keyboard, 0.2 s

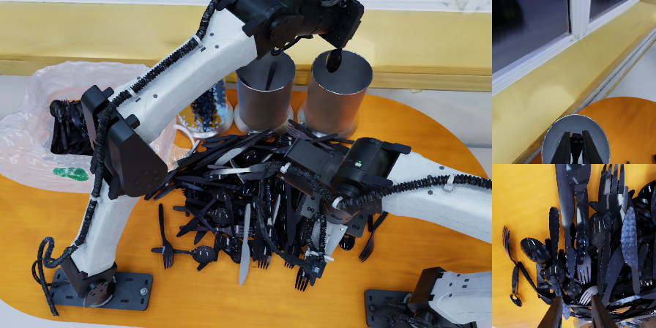R 142 616 227, 6 98 17, -92 -2 40, 25. L 179 404 523, 69 44 57, 64 0 -77, 10. Camera 711, -2 87 49, 100 2 0

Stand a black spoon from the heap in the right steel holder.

R> a1 L> x10
